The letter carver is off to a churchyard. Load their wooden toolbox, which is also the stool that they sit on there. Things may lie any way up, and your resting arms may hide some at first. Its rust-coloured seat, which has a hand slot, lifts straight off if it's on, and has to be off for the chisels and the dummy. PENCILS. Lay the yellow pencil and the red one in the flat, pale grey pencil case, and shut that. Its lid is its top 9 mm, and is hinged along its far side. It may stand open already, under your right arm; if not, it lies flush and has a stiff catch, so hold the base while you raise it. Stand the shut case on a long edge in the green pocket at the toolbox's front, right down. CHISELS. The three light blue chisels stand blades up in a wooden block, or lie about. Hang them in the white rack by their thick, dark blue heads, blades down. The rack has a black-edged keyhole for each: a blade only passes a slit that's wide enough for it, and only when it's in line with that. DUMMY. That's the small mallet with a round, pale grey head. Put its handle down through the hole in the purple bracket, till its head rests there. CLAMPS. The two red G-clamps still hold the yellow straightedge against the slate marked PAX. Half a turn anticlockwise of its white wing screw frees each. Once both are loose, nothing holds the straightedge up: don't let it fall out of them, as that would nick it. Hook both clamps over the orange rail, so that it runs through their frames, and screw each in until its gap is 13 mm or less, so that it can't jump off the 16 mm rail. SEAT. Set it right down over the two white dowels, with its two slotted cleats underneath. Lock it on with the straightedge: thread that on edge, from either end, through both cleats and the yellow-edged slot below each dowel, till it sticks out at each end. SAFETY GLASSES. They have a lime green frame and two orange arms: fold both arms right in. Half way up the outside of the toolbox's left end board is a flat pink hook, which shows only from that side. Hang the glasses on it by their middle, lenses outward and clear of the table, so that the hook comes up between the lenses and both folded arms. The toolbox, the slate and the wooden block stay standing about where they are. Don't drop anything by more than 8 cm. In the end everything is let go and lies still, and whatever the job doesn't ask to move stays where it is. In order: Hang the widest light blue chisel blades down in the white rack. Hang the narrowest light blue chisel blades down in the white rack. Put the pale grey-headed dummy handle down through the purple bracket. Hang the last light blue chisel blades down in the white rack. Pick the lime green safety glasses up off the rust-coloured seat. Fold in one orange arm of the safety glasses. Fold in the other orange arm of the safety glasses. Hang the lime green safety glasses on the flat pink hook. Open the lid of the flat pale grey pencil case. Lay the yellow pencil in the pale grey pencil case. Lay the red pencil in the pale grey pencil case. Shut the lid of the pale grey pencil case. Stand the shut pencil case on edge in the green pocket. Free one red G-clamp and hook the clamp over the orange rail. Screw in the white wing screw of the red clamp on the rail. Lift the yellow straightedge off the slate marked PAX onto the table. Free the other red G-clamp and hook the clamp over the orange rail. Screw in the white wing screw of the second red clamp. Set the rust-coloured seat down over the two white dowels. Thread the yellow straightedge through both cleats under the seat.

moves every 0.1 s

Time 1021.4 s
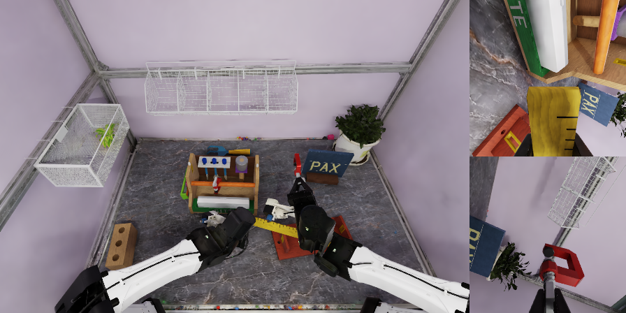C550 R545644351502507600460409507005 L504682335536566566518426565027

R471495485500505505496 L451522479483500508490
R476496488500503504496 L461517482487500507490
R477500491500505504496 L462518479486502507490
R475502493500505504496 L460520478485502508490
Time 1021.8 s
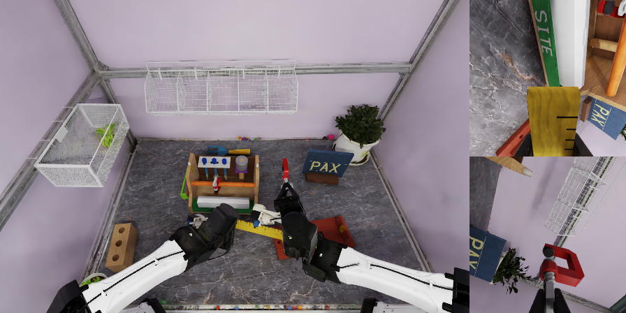C550 R535645348502508600461408508005 L492683333532574559518434573027

R467503492499505504496 L452522477483502508490
R474502493499503503496 L462518479486502508490
R475504498500504503496 L465520477485502507490
R474507502500504504496 L464522476484502507490
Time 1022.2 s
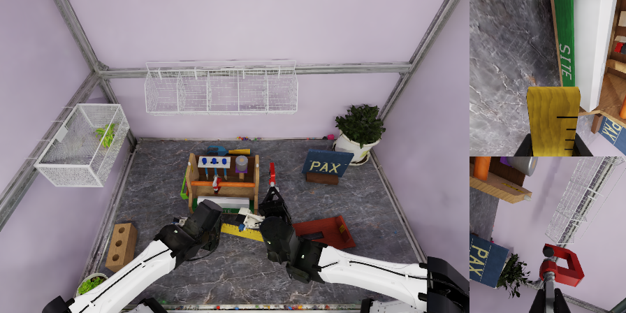C550 R525648346502509600462408509005 L481686330528581551519443580027

R464511504499503504496 L457524476482500507490
R472507502500502504496 L466520478485501506490
R475507507500502504496 L470521477484501506490
R476509512500503504496 L469523477483500505490
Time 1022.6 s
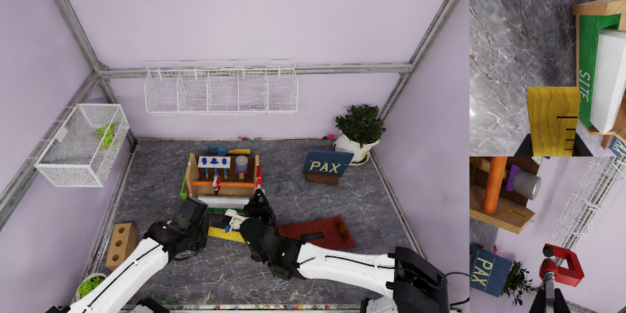C550 R516653348502511599463408511005 L471689329523587543518453586027

R468513518500503504496 L463525477481498505490
R476511514500503503496 L470523479484498505490
R477512515500502504496 L474525477483499505490
R475510516501502505496 L474527476482498504490
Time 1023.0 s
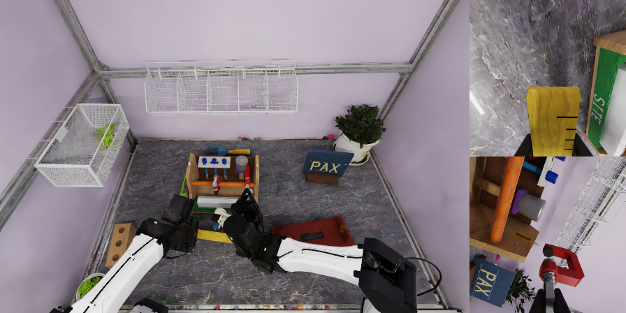C550 R507659353502512599463408512005 L462692327519592534515463592027

R467513521501502506496 L468529477480496504490
R474512517500501504496 L474525478482497504490
R478517516500501504496 L474526477481497504490
R481518515500501504496 L472526476480496503490
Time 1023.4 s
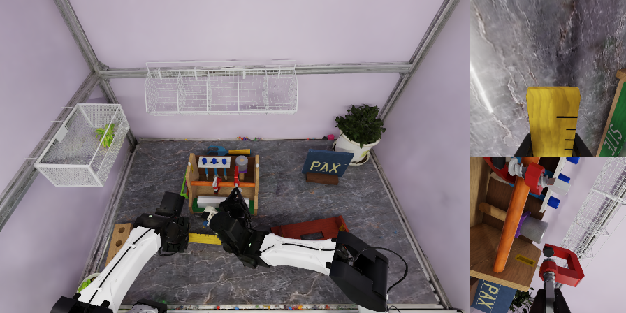C550 R499664357502513599464408513005 L453698326514596523509475597027

R480517515501501504496 L471525477480495503490
R482521511500501503496 L476525478482496503490
R486520508501501503496 L484523479486499502490
R488515506501501504496 L488521481488499502490
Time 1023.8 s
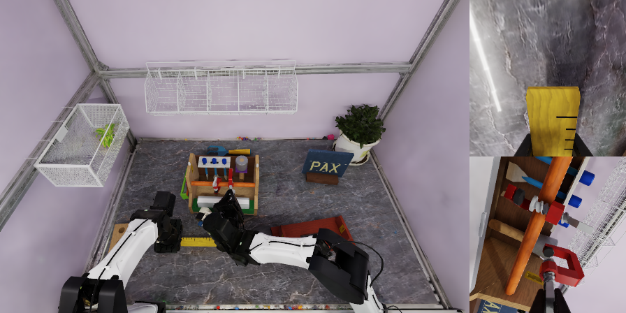C550 R494672360502514599463408514005 L446704325510599512503487599027

R491511505501501505496 L490519482489499501490
R493504504501501505496 L494518483490500501490
R495499503502501505496 L495517484491500501490
R495497503502501504496 L496516483491500501490
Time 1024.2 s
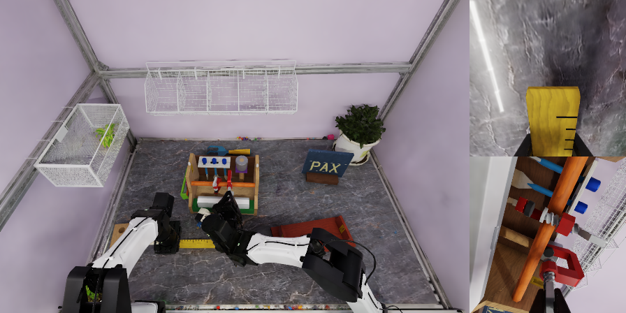C550 R493675361502513599465407513005 L445708324510599509502491600027

R496497502501501503496 L495515483491500501490
R496499502 L495513483492500501490
R497499502 L496514483492500502490
R498501502 L496514482492500502490
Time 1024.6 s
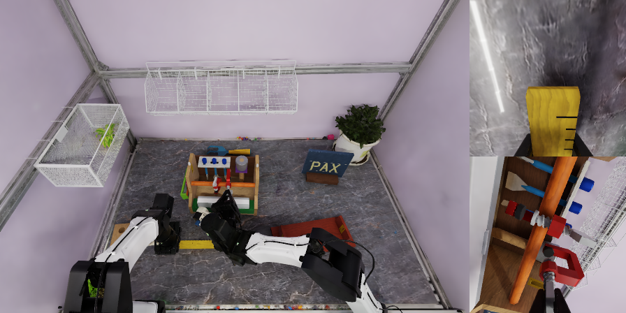C550 R492674361502513599467406513005 L444710325510599508502492600027

R500502501 L496513482492500502490
R500502500 L496510482492500502490
L496507483492500502490
L496506483492500502490
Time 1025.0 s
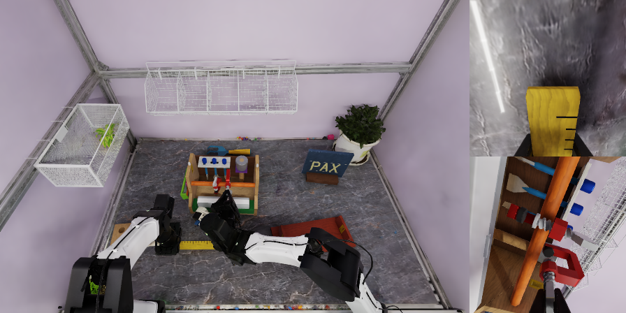C550 R492674361502513599467406513005 L444711325510599507502493600027

L496506482492500502490
L496506483493500502490
L497505485494500501490
L497504487494500501490
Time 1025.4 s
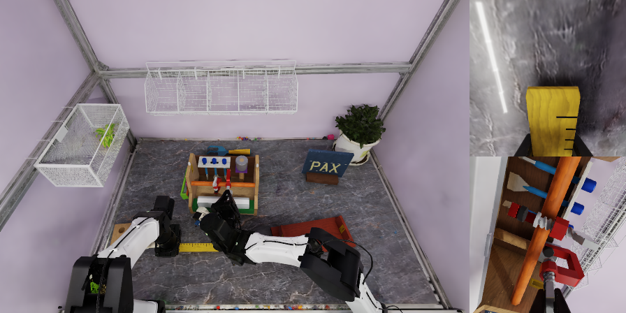C550 R492674361503513599467407513005 L444712322509600504502496600027

L498502491496500501490
L499501495
L500500498
hold
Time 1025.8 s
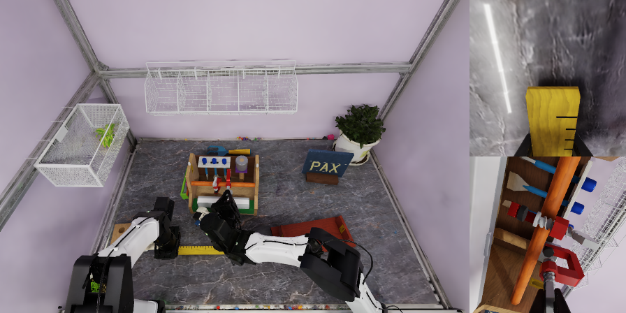C550 R492674361503513599467407513005 L443713321508600501502499600027

hold
hold
hold
R501502499 L501499501501500500514
R502504499501499499496 L501499501501500500507
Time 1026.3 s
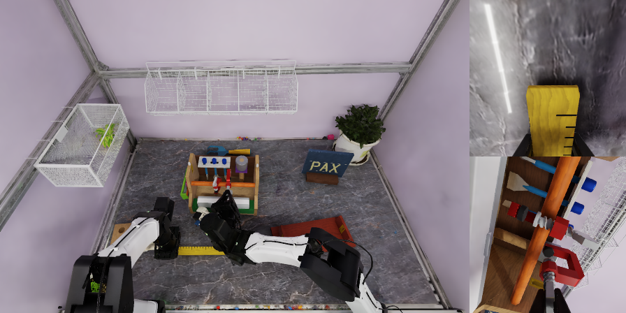C550 R492674361503513599467407513005 L443713320508600501502499600033

R502506498
R502509498
R502515497 L500488501
R503519497 L500478501
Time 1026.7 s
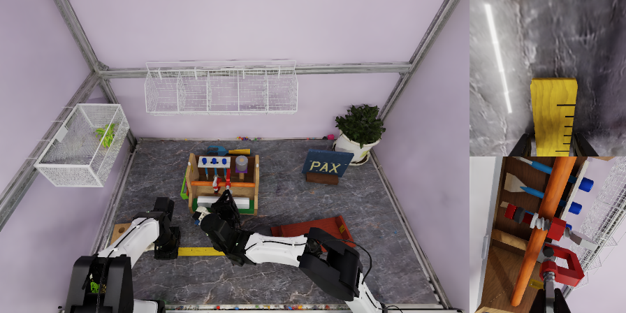C550 R492675361503512599468406512005 L443712320508600501502499600034

R503521497 L498464505504500500500
R504521497 L497454511509500500500
R504518497 L497458511509500500500
R504520496 L496459510510500500500
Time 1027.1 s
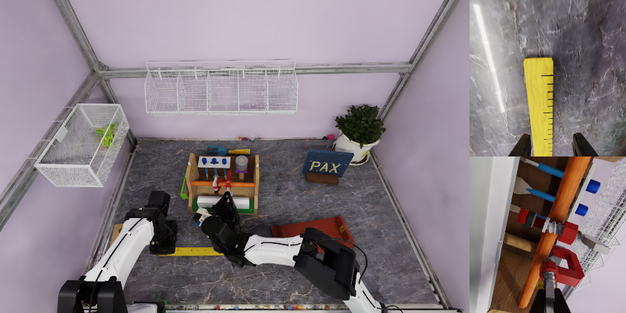C550 R492677361503510599469405511005 L443700323508599510502490599034

R504524496498500497496 L495459511510500500500
R504528496498499496496 L495457513512501500500
R504527496497499495496 L495453516515501500500
R504527496496499494496 L495454516515501500500
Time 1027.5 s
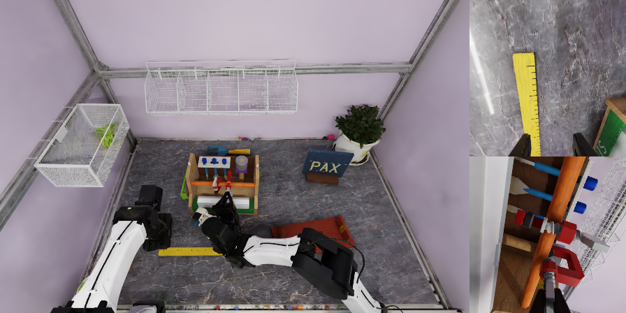C550 R492677361504508600473404509005 L441689325508597521501479598034

R504527496496498493496 L495456516514501500500
R504527496496498492496 L497467513511501500500
R504527496496498492496 L498471512509502499500
R504527496495498491496 L499475511509502499500
